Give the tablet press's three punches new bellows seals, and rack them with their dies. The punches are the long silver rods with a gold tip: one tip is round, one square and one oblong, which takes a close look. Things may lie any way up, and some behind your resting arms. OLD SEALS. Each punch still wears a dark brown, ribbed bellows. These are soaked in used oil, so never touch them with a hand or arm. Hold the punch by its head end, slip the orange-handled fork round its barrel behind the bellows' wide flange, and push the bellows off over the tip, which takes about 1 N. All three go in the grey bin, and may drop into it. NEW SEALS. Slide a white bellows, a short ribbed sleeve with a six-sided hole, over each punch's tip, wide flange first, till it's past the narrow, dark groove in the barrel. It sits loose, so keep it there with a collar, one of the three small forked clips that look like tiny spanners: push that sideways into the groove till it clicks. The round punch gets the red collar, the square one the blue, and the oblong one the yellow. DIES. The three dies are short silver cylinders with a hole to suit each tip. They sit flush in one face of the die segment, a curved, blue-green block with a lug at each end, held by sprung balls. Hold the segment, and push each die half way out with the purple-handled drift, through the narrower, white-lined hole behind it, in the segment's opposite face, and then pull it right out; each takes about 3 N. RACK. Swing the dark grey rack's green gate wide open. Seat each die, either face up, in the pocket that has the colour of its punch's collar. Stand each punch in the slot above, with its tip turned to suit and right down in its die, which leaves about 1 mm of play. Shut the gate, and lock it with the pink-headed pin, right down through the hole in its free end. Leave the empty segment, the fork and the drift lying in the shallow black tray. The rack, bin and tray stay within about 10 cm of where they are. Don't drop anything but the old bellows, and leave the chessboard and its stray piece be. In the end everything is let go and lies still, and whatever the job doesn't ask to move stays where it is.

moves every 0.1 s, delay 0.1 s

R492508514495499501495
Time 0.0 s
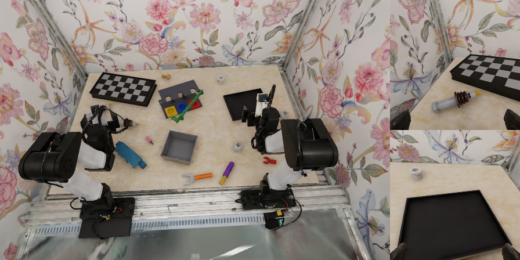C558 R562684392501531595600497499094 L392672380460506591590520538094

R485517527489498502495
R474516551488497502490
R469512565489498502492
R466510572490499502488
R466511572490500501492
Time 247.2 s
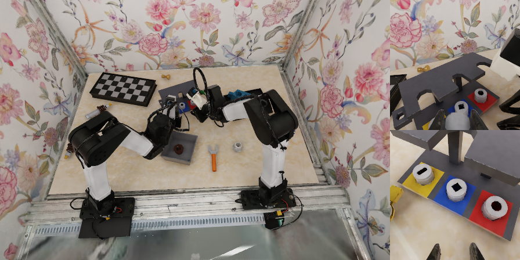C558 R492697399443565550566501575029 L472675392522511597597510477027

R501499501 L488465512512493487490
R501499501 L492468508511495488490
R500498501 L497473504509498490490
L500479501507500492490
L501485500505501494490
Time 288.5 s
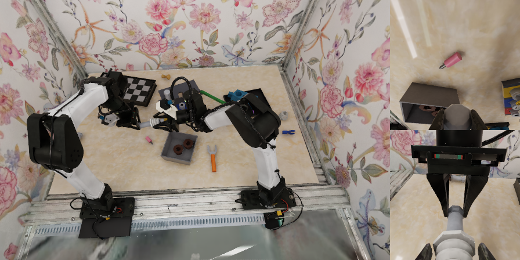C558 R452674369402520495494499600046 L434680367529596503497498600027

R501503500 L498500501
R501503500 L498500501
R501502500 L498500501
R517497501499503500500 L498500501
R532493502499506499500 L498500501
R546491501498510499500 L498500501
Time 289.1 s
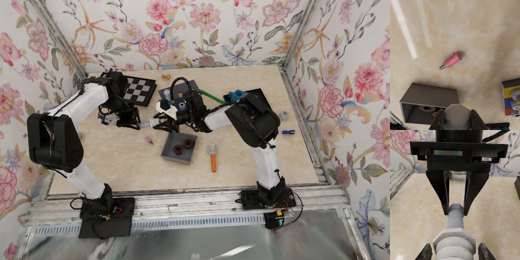C558 R453676368402521495495501600047 L434680367528596503497498600027

R552480503499512500500
R560481504493520499500
R568491505485527496500
R579503497474536494500
R584510491467542494500
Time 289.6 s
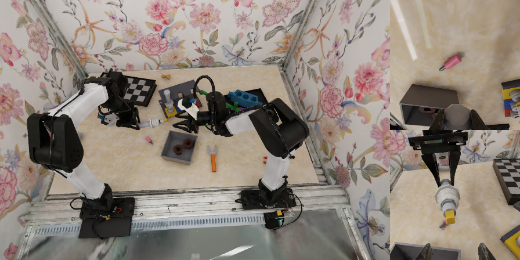C558 R476674369404526514517511598047 L434680367527596503497498600027

R587513484466548497493
R588516484467551500493
R590521486470555504495
R592526489472557507500
R589527495473558510500
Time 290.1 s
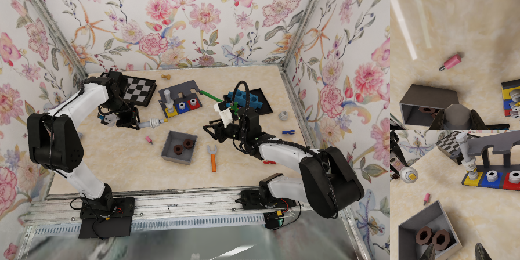C558 R509676363424538553565540564040 L434680367527596503497498600027

R586526500474559511500
R582526504474559512500
R580528503474559511500
R579527501473559509500
R578521501474558508500
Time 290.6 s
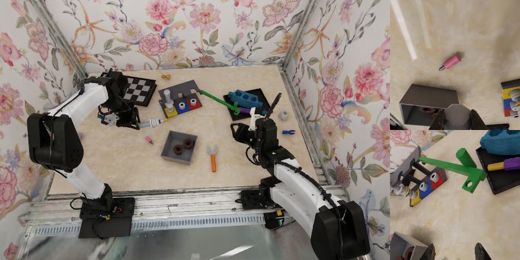C558 R538681364466551579580560496040 L434680367527596503497498600027

R576511502477558504495
R575508501479558501495
R573508498479557497500
R574507495480557494500
R574504493481556490500
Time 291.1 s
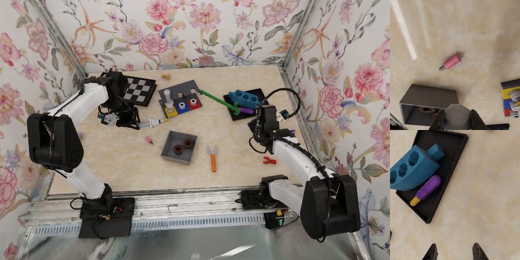C558 R563688368515576563551549429036 L434680367527596503497498600027

R573500492483555486500
R569501497485549484500
R565503501485543483500
R554511498485532485500
R543518494485523487500
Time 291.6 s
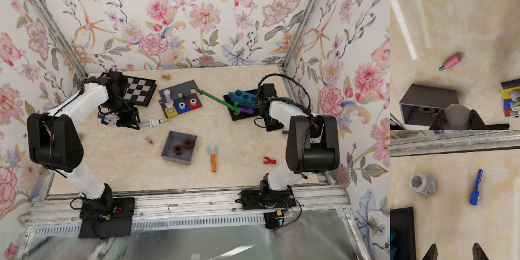C558 R585692374551583524504526403036 L434680367527596503497498600027

R528511487488514490500
R518502486492508492500
R512492488496505493500
R511489491498503493500
R510490491498503494500
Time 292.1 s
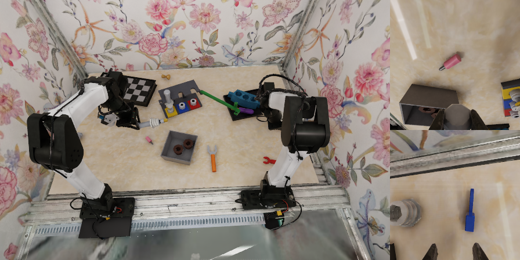C558 R591698375557581509492517402036 L434680367527596503497498600027

R510491491498502494500
R508491492498502495500
R506493495499501496500
R503494497
R501496500
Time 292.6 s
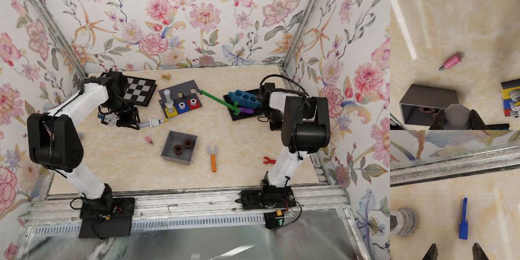C558 R594697373561579506491514401036 L434680367527596503497498600027

R500498500
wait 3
R502511498496501501500
R504522497492502502500
R506530495489503502500
R507536494487503502500
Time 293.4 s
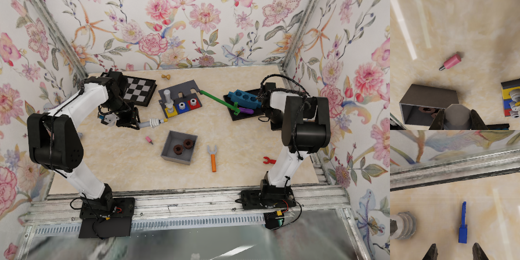C558 R595696372562578505490514402036 L434680367527596503497498600027

R505530494489502502500
R504523497492502501500
R502514499495501501500
R500510500497500501500
R500508499497500501465
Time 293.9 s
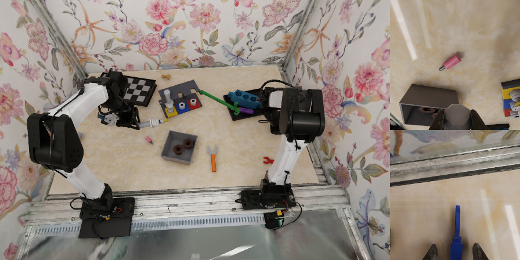C558 R597705371562578494487503401036 L434680367527596503497498600027

R500508498497500501465
R500508498497500501486
R499508499497500501491
R499507499498500501491
R498507498498500501491
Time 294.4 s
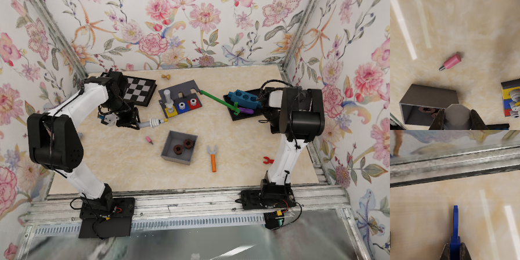C558 R597705371562578493487502401010 L434680367527596503497498600027

R497507498
R497507498
R497494499504500501491
R497480499509500501491
R496469499513500500491
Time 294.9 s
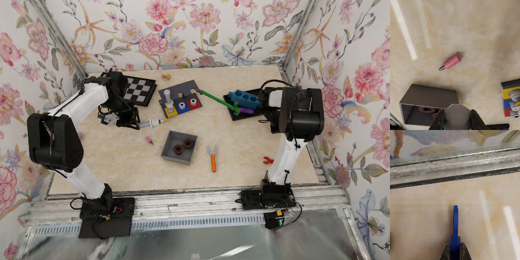C558 R598705371563578493487502401010 L434680367527596503497498600027

R497458501517500499491
R498466504514500499491
R498480502509500500491
R497493500504499501491
R497496499
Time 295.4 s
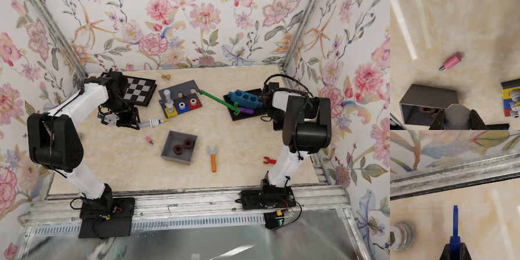C558 R598696371563577503487515402010 L434680367527596503497498600027

R497496499
R497495500503500501491
R498494501
R499495502
R499497501
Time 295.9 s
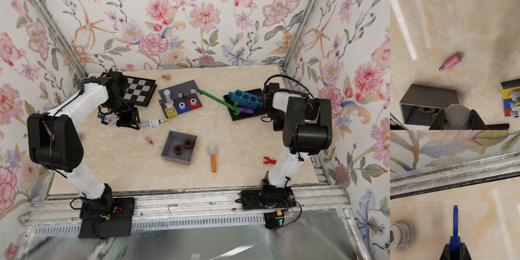C558 R597695371563578504487516402010 L434680367527596503497498600027

hold
hold
hold
R483496495496490498491
R466493491491480495491
R442489488489467492491
